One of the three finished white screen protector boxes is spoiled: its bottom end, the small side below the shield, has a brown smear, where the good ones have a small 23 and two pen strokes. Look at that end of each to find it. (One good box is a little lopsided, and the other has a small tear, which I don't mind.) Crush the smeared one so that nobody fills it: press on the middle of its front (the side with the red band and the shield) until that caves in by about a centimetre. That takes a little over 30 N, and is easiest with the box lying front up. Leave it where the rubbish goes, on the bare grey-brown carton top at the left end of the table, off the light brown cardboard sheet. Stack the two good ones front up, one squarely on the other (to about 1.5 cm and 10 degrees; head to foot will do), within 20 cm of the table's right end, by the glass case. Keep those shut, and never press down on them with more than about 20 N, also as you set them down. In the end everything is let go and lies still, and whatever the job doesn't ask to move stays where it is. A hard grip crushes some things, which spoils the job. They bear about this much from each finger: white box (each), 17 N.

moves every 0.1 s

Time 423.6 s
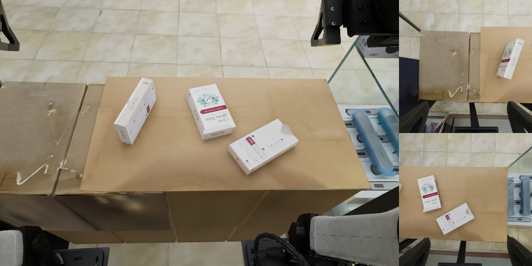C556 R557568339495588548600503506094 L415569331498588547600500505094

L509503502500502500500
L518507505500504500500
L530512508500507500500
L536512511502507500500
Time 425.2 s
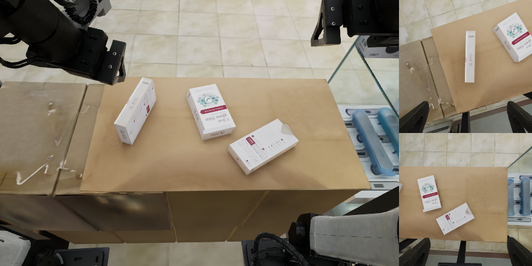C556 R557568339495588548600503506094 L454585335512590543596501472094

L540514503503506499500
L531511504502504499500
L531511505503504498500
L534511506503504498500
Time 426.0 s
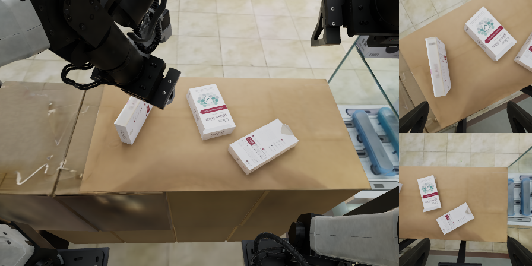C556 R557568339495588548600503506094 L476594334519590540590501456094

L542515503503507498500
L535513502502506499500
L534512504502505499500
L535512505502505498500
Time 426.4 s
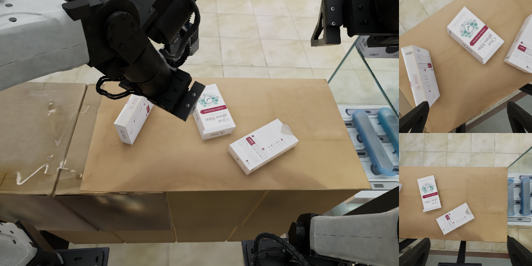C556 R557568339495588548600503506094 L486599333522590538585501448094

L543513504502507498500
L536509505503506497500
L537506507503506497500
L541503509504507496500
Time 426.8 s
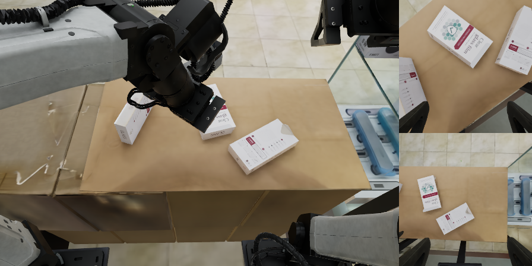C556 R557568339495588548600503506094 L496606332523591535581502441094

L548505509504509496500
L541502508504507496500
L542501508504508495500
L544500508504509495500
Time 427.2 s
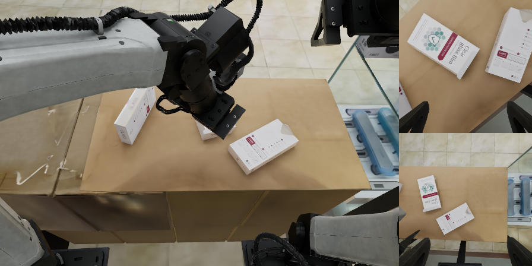C556 R557568339495588548600503506094 L507611333526591533577502436094

L551503508504511495500
L543502506503509496500
L543503505502510496500
L545503506502510496500
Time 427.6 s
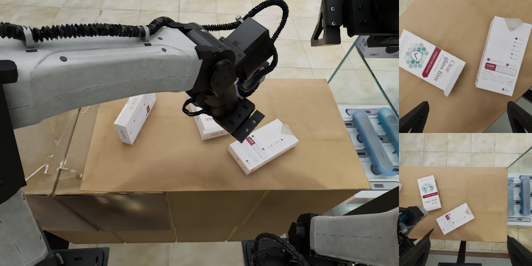C556 R557568339495588548600503506094 L517615334528590532572503430094

L552505505502512495500
L544505502501511496500
L544506500501511496500
L546506501501512496500
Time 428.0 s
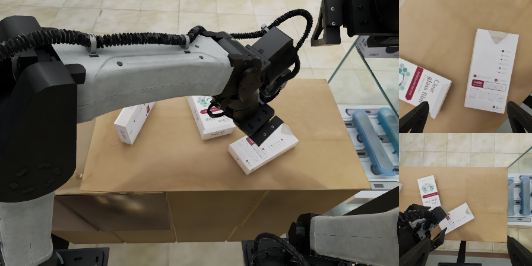C556 R557568339495588548600503506094 L529619335531590530565503424094

L549507502501512496500
L537505500500510496500
L523501498500507496500
L513495498500505496500
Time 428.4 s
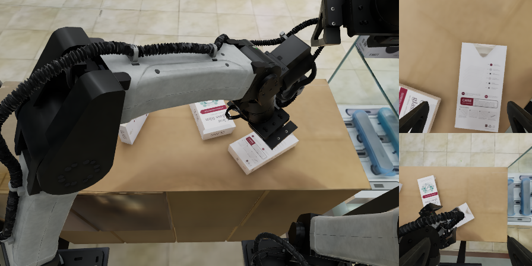C556 R557568339495588548600503506094 L537623335533590528560503420094

L512492500500504496500
L512493500500504496500
L512493500500503496500
L509495500500502497500
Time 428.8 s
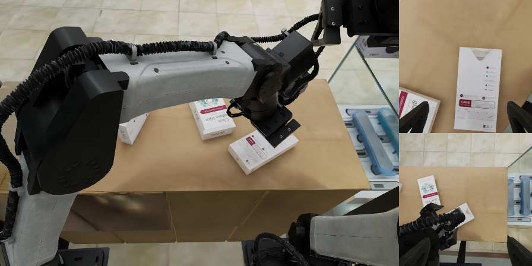C556 R557568339495588548600503506094 L538621336536589527559501419094

L506499499
L504501499
L503501499
hold
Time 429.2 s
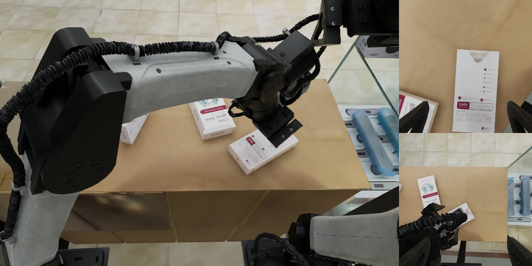C556 R557568339495588548600503506094 L539621335537589527558500419094

hold
hold
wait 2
R501498509500500503500 L502502501501501500500
R502496518500500506500 L504505501
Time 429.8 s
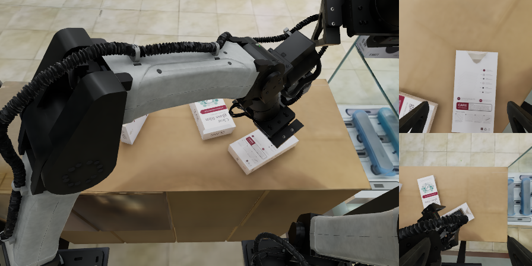C556 R557568340495588547600503505094 L540621335537589527558500418094

R503492531500500511500 L507509501
R502487535501500513500 L509512501500502501500
R499485532502499514500 L509512501
R495487523501498513500 L507510501500502500500
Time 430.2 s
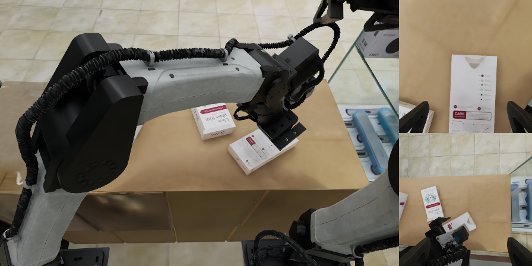C556 R560567351489588547599511503094 L543624336537589526557501418094

R493490513501498511500 L504507501
R493491509500498510500 L506507501500502500500
R494492507500499509500 L507509500
R496491509500499509500 L507511500500502500500
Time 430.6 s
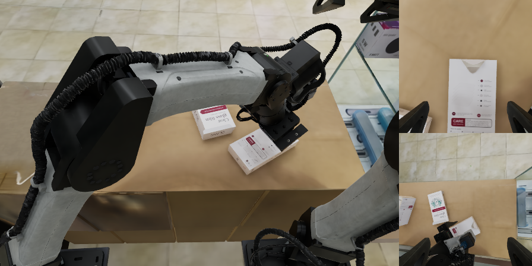C556 R560565357482586548598518505094 L545626336538589526555501417094

R496493507500499508500 L506511499
R496493506499500508500 L506509500500502500500
R495494503499500507500 L504507500
R495494501500500506500 L504506500
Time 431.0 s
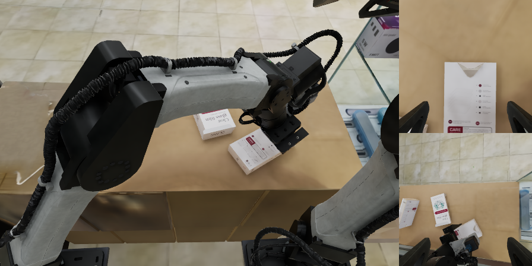C556 R560565360479585548598522505094 L546629336538589526554501416094

R495496498499500505500 L505506500500502500500
R495496497499500504500 L505506500
R495496497499500504500 L503505500
R496495498500500504500 L501504499
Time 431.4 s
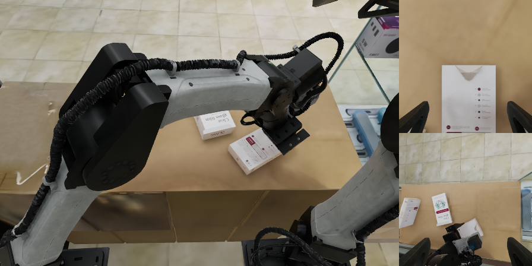C556 R560564359477585547597523505094 L547630336539589525553501415094

R496496499500500504500 L501502499
R498498499 L501502499
L500502499
L500502499
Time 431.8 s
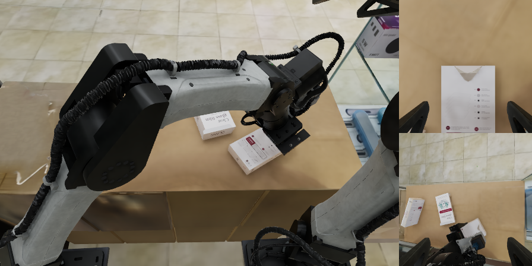C556 R559564359475585547596526505094 L548630336539589525553501415094

L500502500
L499502500
hold
hold
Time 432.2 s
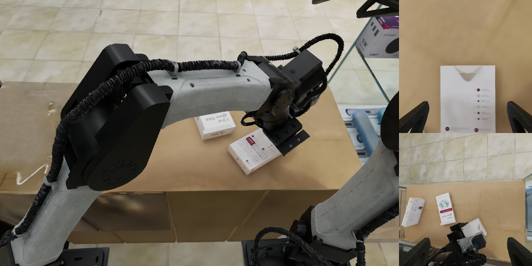C556 R559564359475585547596526505094 L548630336539589525553501415094

hold
L499502500
L499505500500500501500
L499508499
L499511499499500502500
L498511499
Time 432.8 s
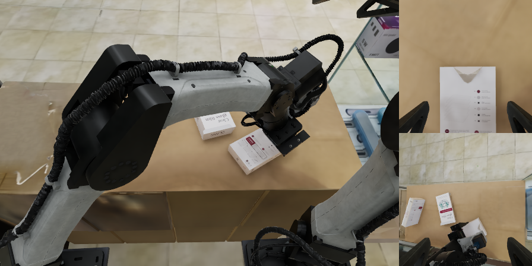C556 R559564359475585547596526505094 L548631336539589525553501415094

L498513499498500503500
L498512499
L498509499
L498508499
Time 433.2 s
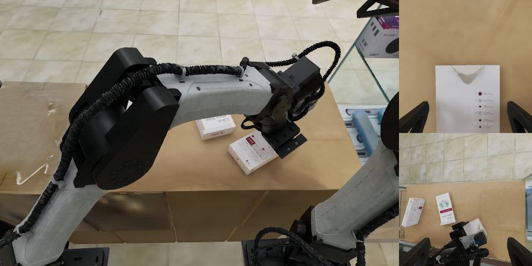C556 R559564359475585547596526505094 L548634336537590524553501415094

L498509499499500502500
L498510499
L497512499
L498512499
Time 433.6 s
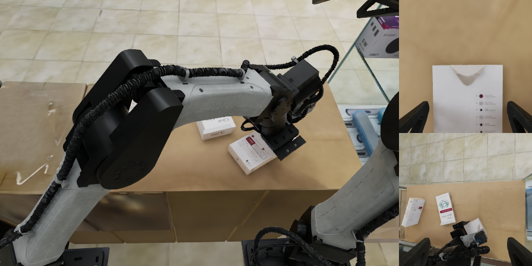C556 R559564359475585547596526505094 L548637336536590523552501415094

L498509499
L498510499499500502500
L497513498499500503500
L496514498498500503500
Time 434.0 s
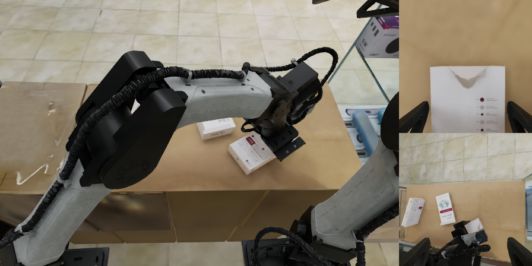C556 R559564359475585547596526505094 L548638336536590523552501415094

L497512498499500503500
L497510499
L498507499
L498506499
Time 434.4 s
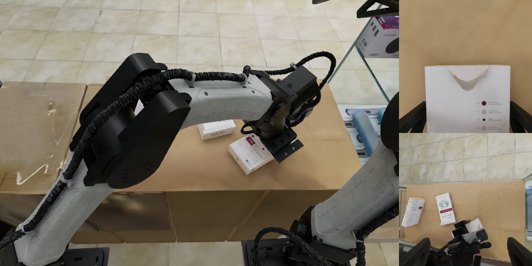C556 R559564359475585547596526505094 L548640336535591522552501415094

L497505499
L497505499
L497505498499500502495
L497505498499500502495
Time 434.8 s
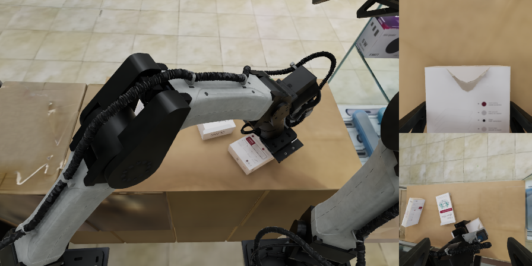C556 R559564359475585547596526505094 L548641336535591523552501415091

L497505498499500502495
L497503499499500501495
L497502499499500501495
L497501499499500501495
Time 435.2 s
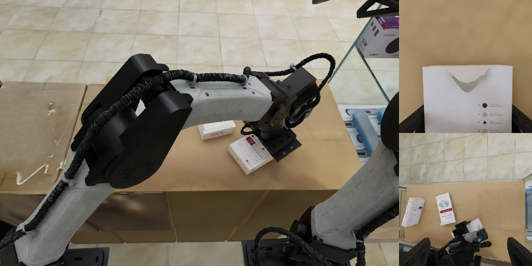C556 R559564359475585547596526505094 L548641336535591522552501415084

L497501499499500501495
L498501499499500501495
L498501499
L498501499
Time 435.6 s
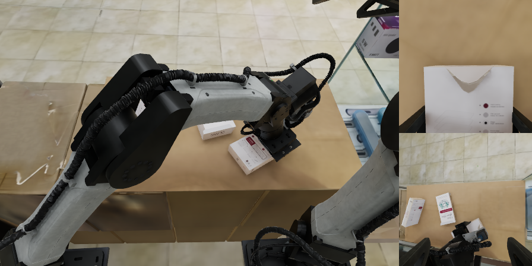C556 R559564359475585547596526505094 L548641336535591522552501415081

L498501499
L498501499
L498501499
L498501499
L498501499
L498501499
hold
R497502500500501502500 L499494500500500500500
R493504501500501504500 L500487500501500499500
R486510501501502510500 L498474501501499496500
R477515499500502516500 L497462502502498493500
R469516498501502521500 L489456505499495487500
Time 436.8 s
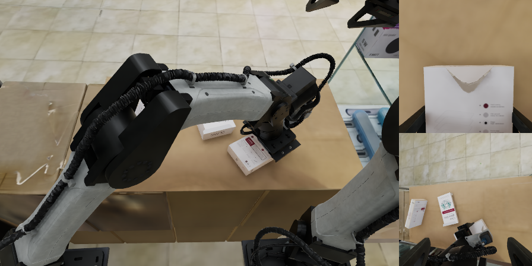C556 R557570360470584545594533501094 L547641335534592520552500414081

R465509500505502524500 L481451507496492481500
R463506501506503525500 L477449515495488475500
R461505502507502526500 L481448523495484470500
R459504503507502527500 L485449524495484468500
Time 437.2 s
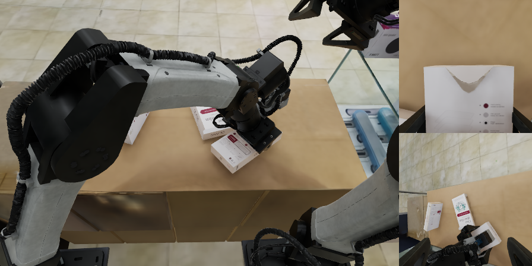C556 R550576360455575548585553497094 L534635336543589515560484422081

R459505503507502527500 L488450522495485467500
R459504503506502527500 L489450520495486466500
R460503503507501527500 L486451521495485467500
R461502503507501527500 L484451521494485467500
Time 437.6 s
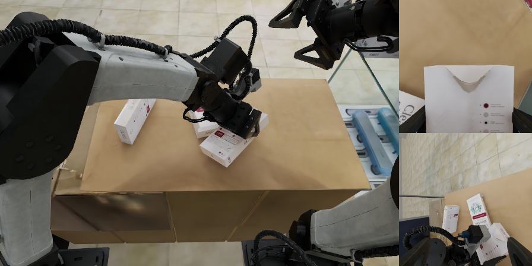C556 R540583360442563552570571494094 L526630340560579513566461435081

R461502503507501527500 L483451522494485467500
R461500503507501527500 L483449521495486467500
R462499503508501527500 L484446520496486467500
R463498503508501527500 L483444519497487467500
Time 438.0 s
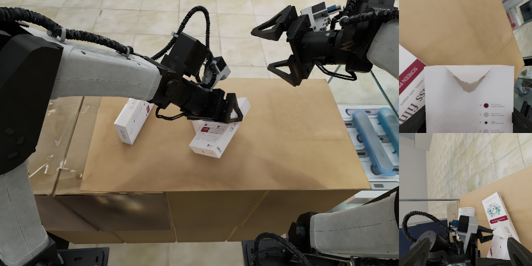C556 R531590361431547555551585491094 L517626344573567515565440454081

R464497503508501527500 L482443519498487467500
R465496503509501527500 L481444519498487467500
R466494502509501527500 L480444519498487467500
R466493502510502527500 L479444518498487467500
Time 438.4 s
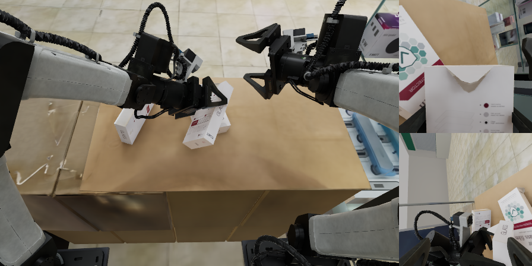C556 R523596362426531559532594490094 L509621348582553521557423470081

R467494503509501527500 L477443517498488468500
R468497501508501524500 L476441517499488468500
R470496499508501522500 L475440517500488469500
R471488494509499516500 L474441515500488469500
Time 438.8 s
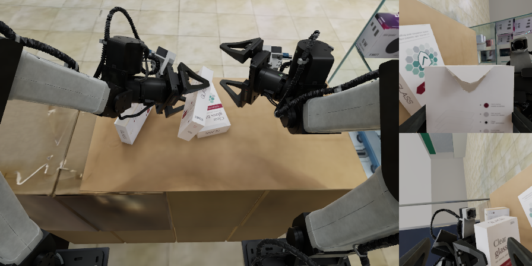C556 R511601362420511559507599491094 L499616354589534531538408492081

R472485490508497512500 L472441514500488470500
R474484486507496507500 L473442513501488472500
R476490485505495504500 L475444511503490474500
R480498486502496502500 L480449507504492478500
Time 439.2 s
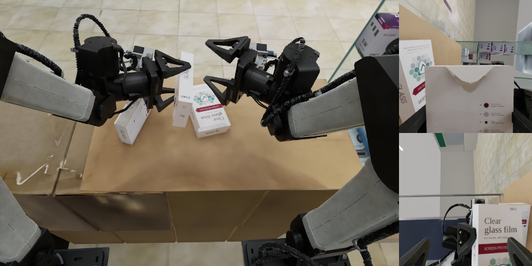C556 R502596359416501554501600498094 L491609359589518542518402506081

R484502487500497502500 L485455504506494482500
R486504488500498501500 L489462501506496487500
R488505489499498501500 L492467500507497489500
R489506490499498500500 L492472499507497491500
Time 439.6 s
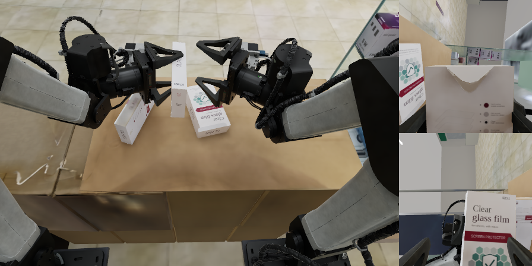C556 R498596357414500550500600499094 L488604360589510545507401509081

R490506491 L492474499507497492500
R493506492 L493477498507498494500
R493506492499499500500 L494478498508498495500
R493506492 L494480498508498496500
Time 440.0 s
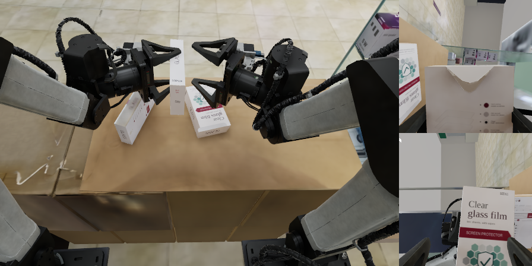C556 R496596356413500549500600499094 L488603361588508546504401510081

R493506492499499500500 L495481498508498497500
R494506493 L495481498508498497500
R497506494 L495481498508498497500
R498506495 L496481498508499497500
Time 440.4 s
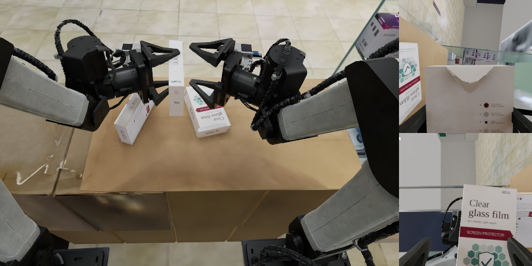C556 R495596355412500548500600499094 L487603360588508547503401510081

R498506495 L497480499509499497500
R498506495 L498481499508499498500
R498505496 L499485499506500499500
R499504497 L500491500504500499500
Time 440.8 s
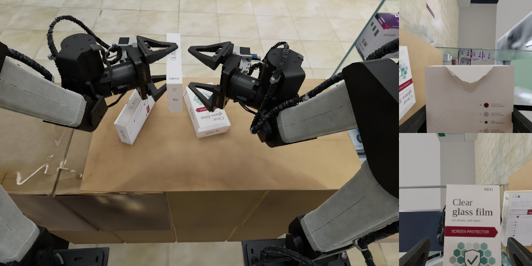C556 R494597354412501548500600498094 L486598360588502547501400503081

L500498501
L500502501
L500504501
L500505501
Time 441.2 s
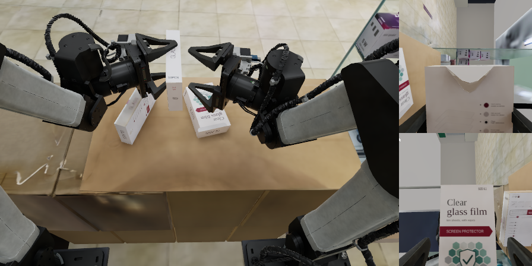C556 R494597354412501548500600498094 L486597360588501548501400501081

L500505501
L500505501
L500505501
L500504501
L500504501
L501504501
L501504501
L501504501
L501502500
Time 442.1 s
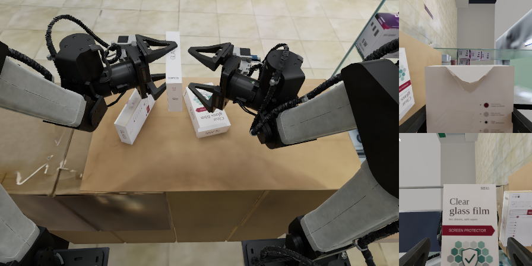C556 R494597354412501548500600498094 L486598360588501548501400502081

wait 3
R499501499499498500500
R498501497499497500500
R497502496498496500500
R496502495498496500500
